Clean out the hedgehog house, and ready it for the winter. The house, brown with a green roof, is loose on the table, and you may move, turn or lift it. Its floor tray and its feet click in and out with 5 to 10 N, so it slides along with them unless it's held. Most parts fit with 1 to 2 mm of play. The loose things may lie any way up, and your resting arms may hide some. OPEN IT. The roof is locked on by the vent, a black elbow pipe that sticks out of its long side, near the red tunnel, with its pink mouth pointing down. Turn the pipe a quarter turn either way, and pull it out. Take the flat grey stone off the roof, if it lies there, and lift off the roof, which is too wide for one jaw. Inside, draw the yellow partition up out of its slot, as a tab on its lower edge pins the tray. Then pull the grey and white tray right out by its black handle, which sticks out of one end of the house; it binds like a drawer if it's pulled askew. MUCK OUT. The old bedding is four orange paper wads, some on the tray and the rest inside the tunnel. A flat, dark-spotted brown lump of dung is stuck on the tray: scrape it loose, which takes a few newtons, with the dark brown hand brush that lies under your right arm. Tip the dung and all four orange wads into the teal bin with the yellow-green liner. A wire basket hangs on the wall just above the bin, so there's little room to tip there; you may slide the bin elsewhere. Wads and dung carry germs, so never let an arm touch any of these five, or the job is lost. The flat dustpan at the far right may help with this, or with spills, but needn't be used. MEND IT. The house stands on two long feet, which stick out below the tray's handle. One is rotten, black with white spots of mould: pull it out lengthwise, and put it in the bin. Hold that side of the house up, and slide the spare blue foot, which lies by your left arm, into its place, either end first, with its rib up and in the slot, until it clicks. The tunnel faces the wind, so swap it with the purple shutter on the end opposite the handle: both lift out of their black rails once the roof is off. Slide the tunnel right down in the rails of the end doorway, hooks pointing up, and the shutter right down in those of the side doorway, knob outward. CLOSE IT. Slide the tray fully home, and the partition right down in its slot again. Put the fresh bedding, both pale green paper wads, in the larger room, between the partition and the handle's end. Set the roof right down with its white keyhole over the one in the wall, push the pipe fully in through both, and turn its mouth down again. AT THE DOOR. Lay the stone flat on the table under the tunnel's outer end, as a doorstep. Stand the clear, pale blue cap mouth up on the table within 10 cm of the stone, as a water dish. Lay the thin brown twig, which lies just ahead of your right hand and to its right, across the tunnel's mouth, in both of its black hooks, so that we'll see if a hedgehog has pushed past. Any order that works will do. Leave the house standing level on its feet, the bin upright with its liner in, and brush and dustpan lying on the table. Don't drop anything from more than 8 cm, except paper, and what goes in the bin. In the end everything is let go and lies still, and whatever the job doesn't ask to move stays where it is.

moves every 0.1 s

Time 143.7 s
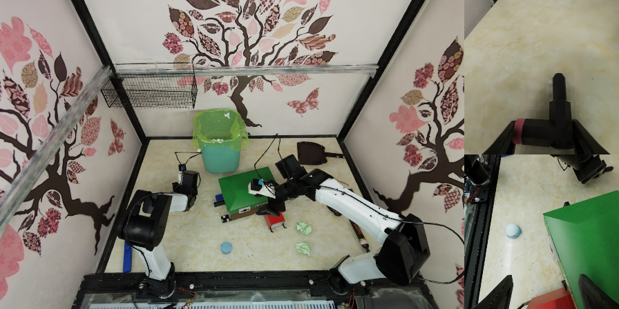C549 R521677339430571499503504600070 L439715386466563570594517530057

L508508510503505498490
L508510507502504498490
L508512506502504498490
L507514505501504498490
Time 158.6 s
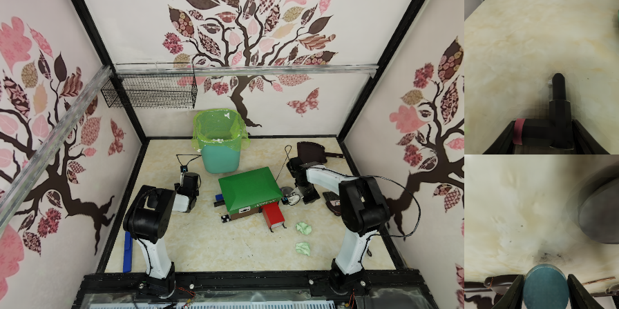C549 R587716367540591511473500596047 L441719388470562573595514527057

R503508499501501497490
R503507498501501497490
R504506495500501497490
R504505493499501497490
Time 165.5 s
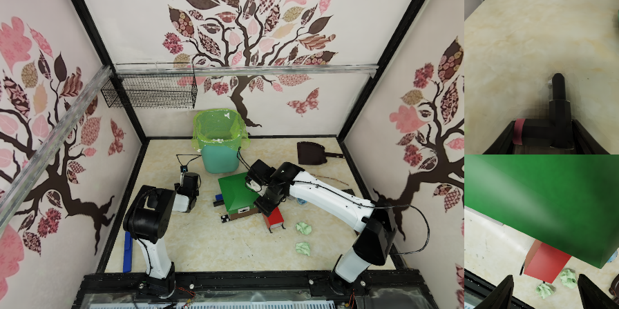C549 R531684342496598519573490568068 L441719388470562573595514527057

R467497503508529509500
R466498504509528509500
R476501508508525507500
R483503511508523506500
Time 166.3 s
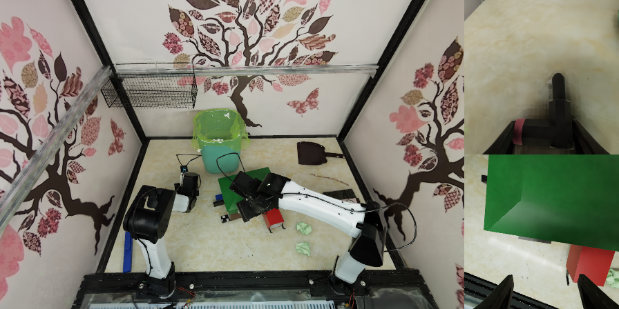C549 R516682336489596527591499541068 L441719388470562573595514527057

R492505515507513502500
R493507515507512501500
R493508515507511501500
R493509515507510501500
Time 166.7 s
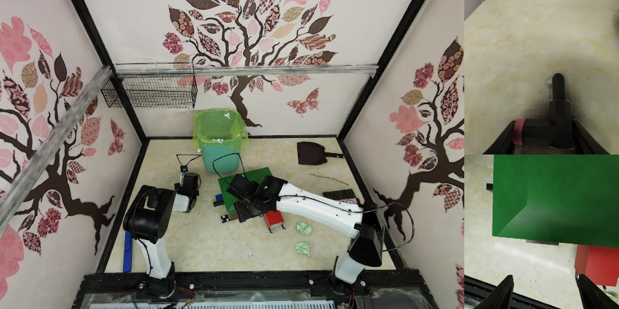C549 R513682336487595529594502535068 L441719388470562573595514527057

R496509515507509501500
R499509515506508499500
R502510515506507498500
R504510515505506497500
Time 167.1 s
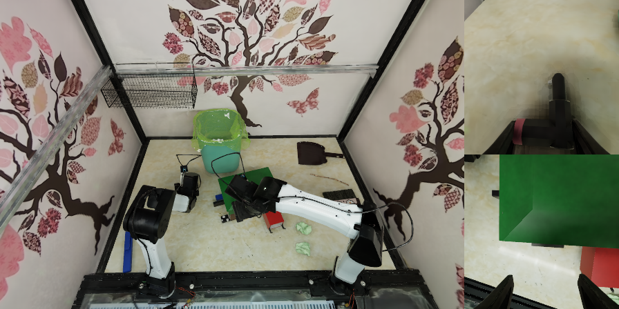C549 R511682336485594531595504532068 L441719388470562573595514527057

R504510515505505496500
R504511514505505496500
R505510512504504496500
R505507509503503497500
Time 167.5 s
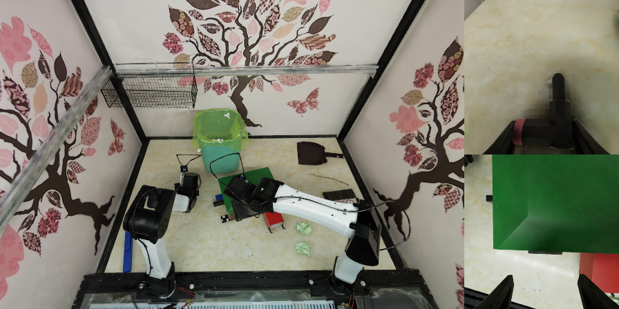C549 R512684338489593534595501530068 L441719388470562573595514527057

R504503506502502499500
R502500504
R501500502
hold
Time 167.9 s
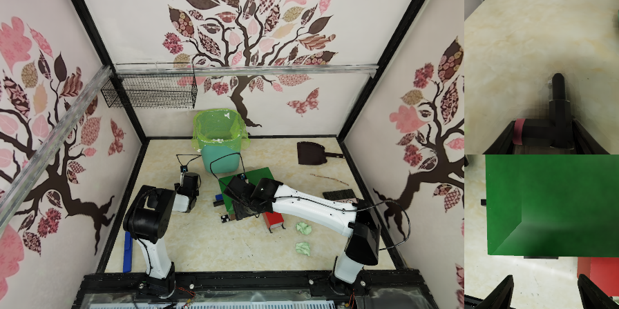C549 R512685339490593536596500529068 L441719388470562573595514527057

hold
hold
R498510500499501500500
R497519501
R497522501499502499500
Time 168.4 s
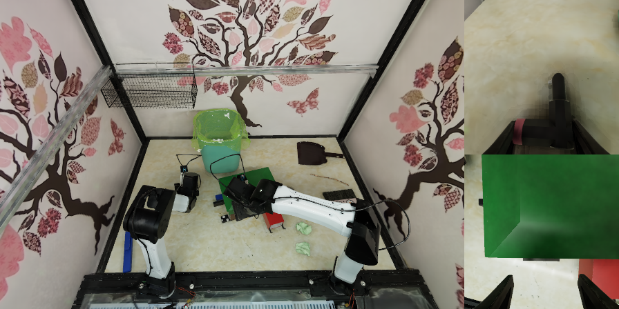C549 R512687339490593535596499528068 L441719388470562573595514527057

R496522502
R495517504
R496515504501502501500
R497513503
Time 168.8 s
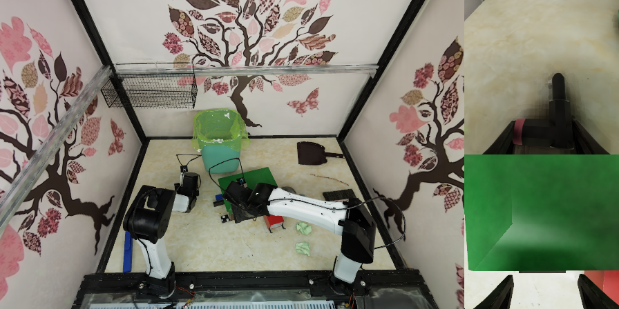C549 R511693340492593535596499526068 L441719388470562573595514527057

R497509503
R497508503
R497508503
R499511503
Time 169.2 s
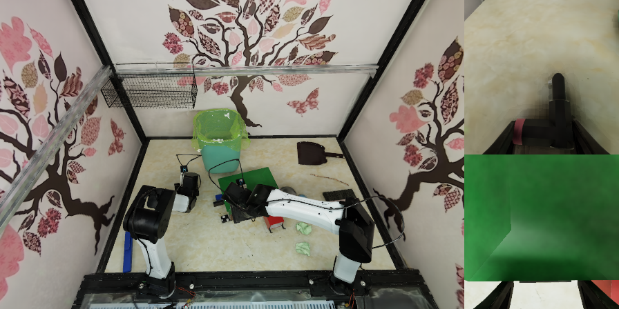C549 R511695341491593536597499526068 L441719388470562573595514527057

R500512503
R500509503
R499506502
R499503501
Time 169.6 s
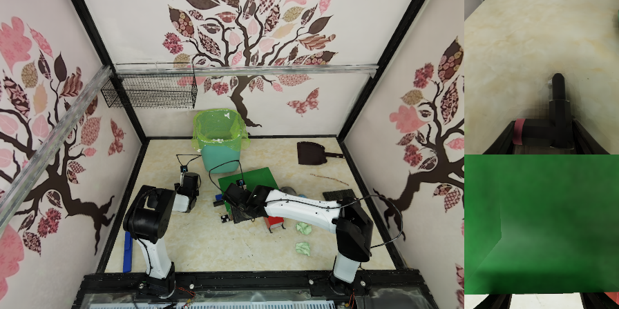C549 R511697341491593536597499525068 L441719388470562573595514527057

R499503500
R500503500
R500503500
R500503500
hold
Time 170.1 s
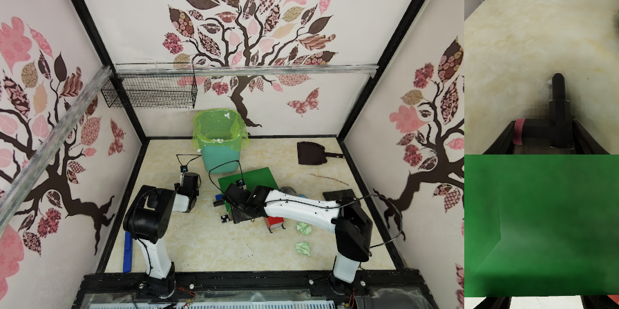C549 R510698342491593536597499525068 L441719388470562573595514527057

hold
hold
hold
R500500500500500500460
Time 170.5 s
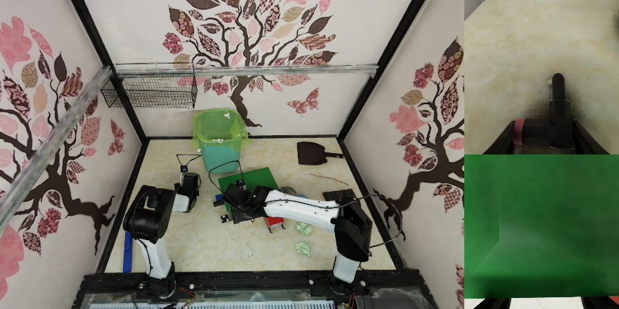C549 R510698342491593536597499525068 L441719388470562573595514527057

R500500500500500500460
R500500500500500500460
R501499500500500500460
R501499500500500500460
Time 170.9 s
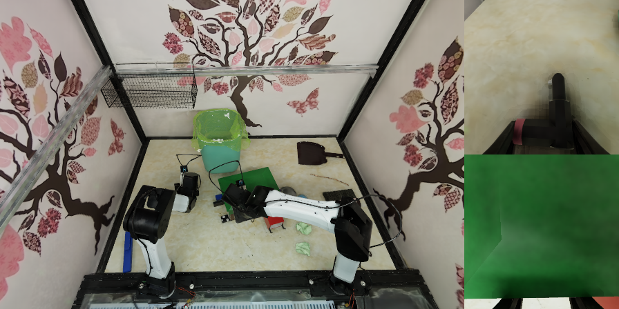C549 R510698342491593536597499525046 L441719388470562573595514527057

R501499500500500500460
R501489500
R501479499
R501468499
R501458500
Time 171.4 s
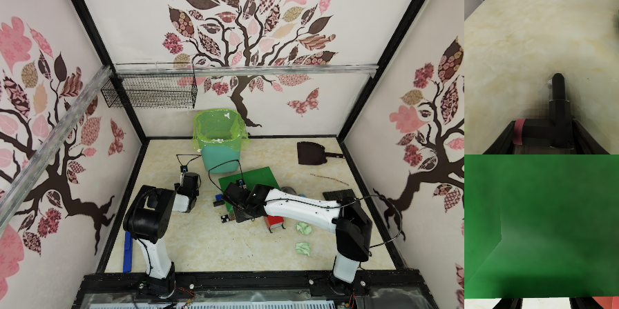C549 R511695341493594535597498525046 L441719388470562573595514527056

R499455501
R499458501
R501469500
R501477500
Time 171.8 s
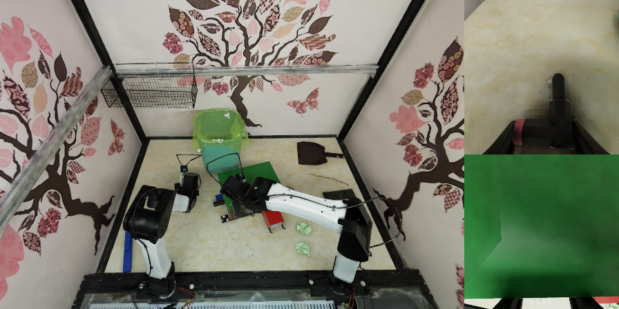C549 R511688341493594534597498525046 L441719388470562573595514527056

R500483500
R498484501
R496483502502500503490
R496483503502500504490
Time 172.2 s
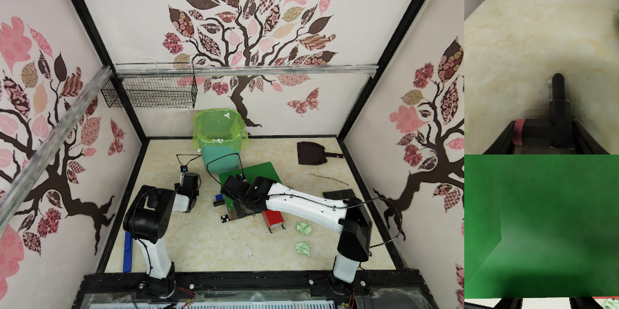C549 R511687341494594534597497525046 L441719388470562573595514527056

R496485503502500504490
R498490501502500503490
R499493500
R500493500
R500493500
R500494500
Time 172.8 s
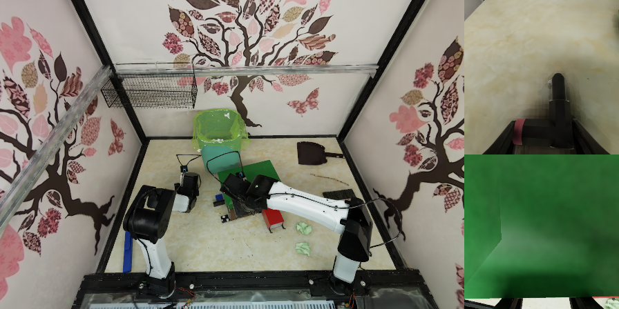C549 R511685341493594535597498525046 L441719388470562573595514527056

R500494500
R499497500
hold
hold
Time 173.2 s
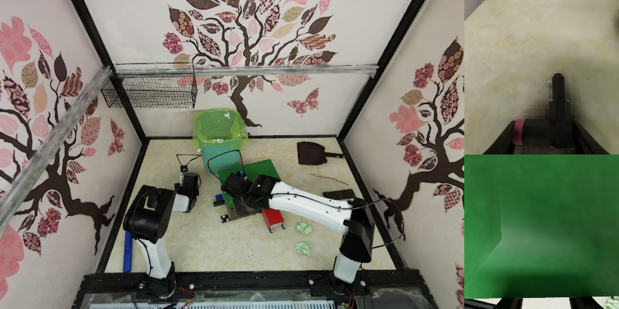C549 R511684341491593535597500525046 L441719388470562573595514527056

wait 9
R509495505
R519489508500501500490
R532486512500502500490
R542485513499502500490
R547488511498501499490
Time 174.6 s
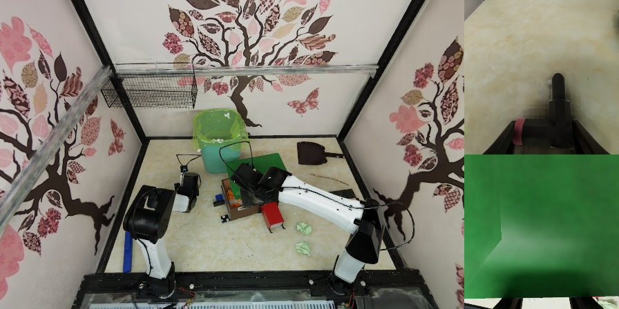C549 R517679347491592538598501521046 L441719388470562573595514527056

R535499502496499497490
R531507502495498496490
R531510505495499496490
R538509510495500497490
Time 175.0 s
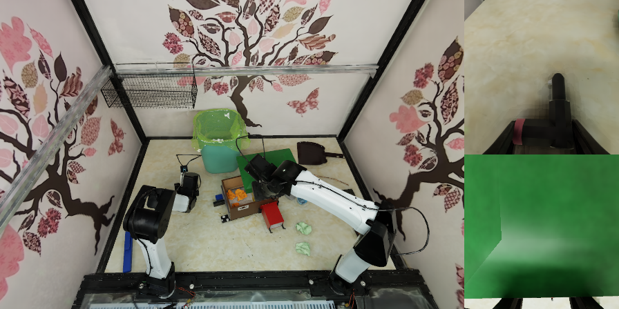C549 R529676352493592539599500517046 L441719388470562573595514527056

R531505508496500498490
R526504513497499499490
R520506517497499499490
R521508525497499499490
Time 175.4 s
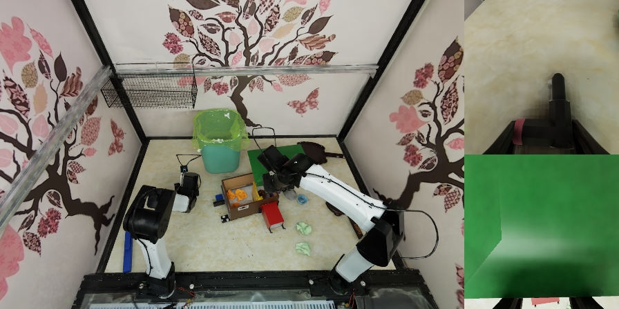C549 R539675359496592539599499512046 L441719388470562573595514527056

R515507521
R506509527498498501490
R499510533498497502490
R497511542499497503490
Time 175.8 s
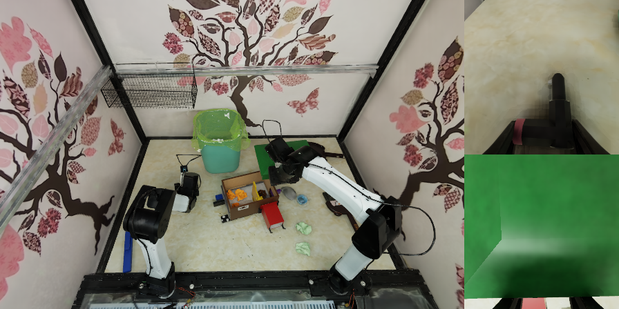C549 R545676368499593538600498509046 L441719388470562573595514527056

R497510534499498503490
R495512534500497503490
R492513535500496503490
R490515543500496503490
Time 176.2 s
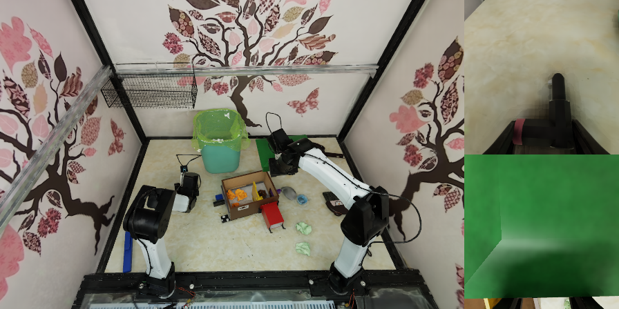C549 R546679379499593538600498508046 L441719388470562573595514527056

R491514535500497503490
R492517534500497503490
R490518534500496504490
R489520542500495504490
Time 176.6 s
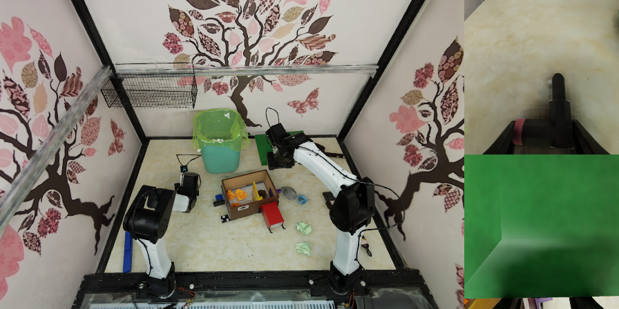C549 R546682390499592538600498508046 L441719388470562573595514527056

R490518534500496504490
R489522532500495503490
R486524530500495503490
R482527537500494503490
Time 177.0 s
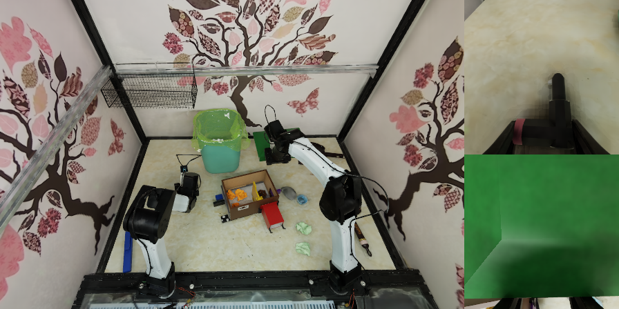C549 R545688400499592538600498509046 L441719388470562573595514527056

R484524529500495504490
R484530525499495503490
R483533521499495503490
R478537525500494503490
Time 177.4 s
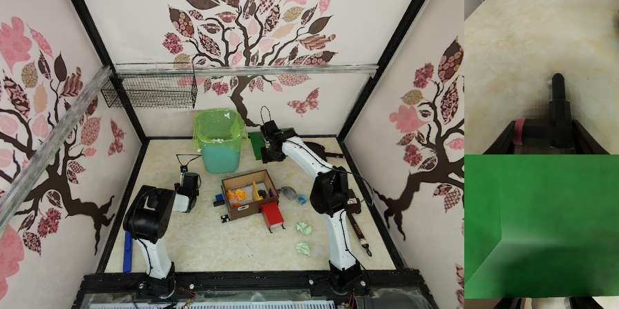C549 R542696407498593538599497511046 L441719388470562573595514527056

R481531519500494503490
R482535514499495503490
R484534510500496503490
R484533510501496504490
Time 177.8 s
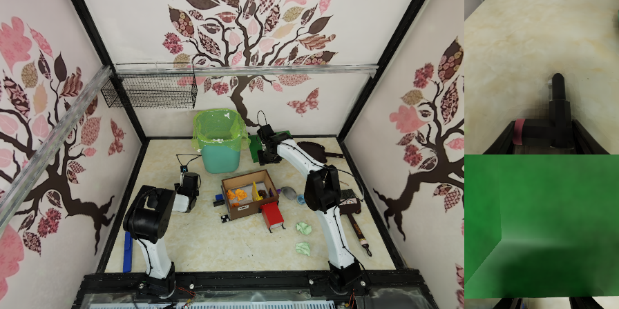C549 R540705411498593537599497513046 L441719388470562573595514527056

R485529508501496504490
R487531503499496503490
R488534500498496503490
R489536498497496502490
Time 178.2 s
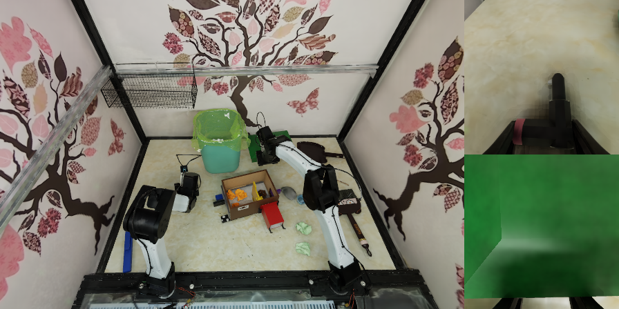C549 R539709413497592539599498513046 L441719388470562573595514527056

R490534496497496502490
R490531496497496502490
R490528497498496503490
R489527497498496503490
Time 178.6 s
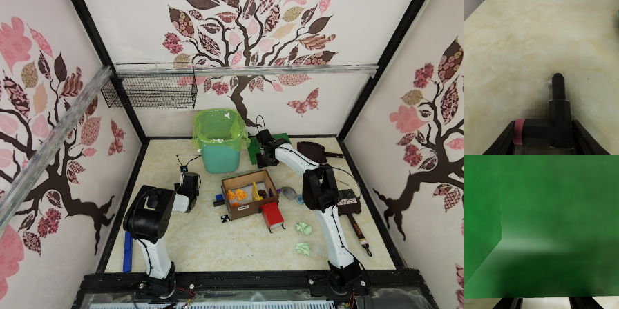C549 R539713413497592539599497514046 L441719388470562573595514527056

R490528497498496503490
R490528496497496502490
R490526496497497502490
R491524495497497502490
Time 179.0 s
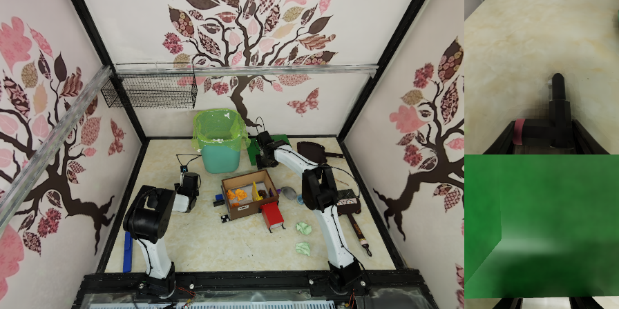C549 R539715414497592539599498514046 L441719388470562573595514527056

R491521495497497502490
R491519495497497502490
R491518495497497502490
R491518495497497502490
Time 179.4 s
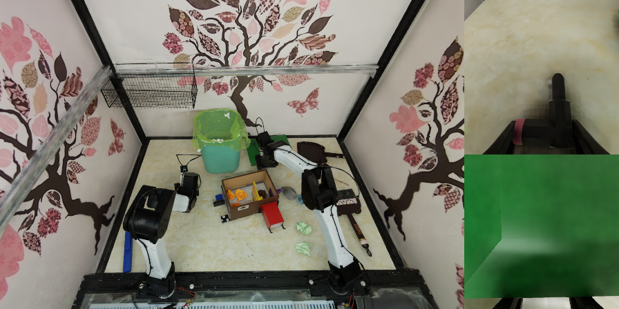C549 R538716414496592539599498514046 L441719388470562573595514527056

R492517494497497502490
R495513495498497502490
R497506498
hold
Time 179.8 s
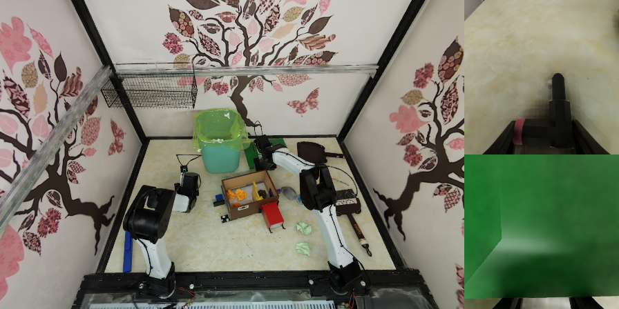C549 R537721412494593537599500516046 L441719388470562573595514527056

hold
hold
hold
hold
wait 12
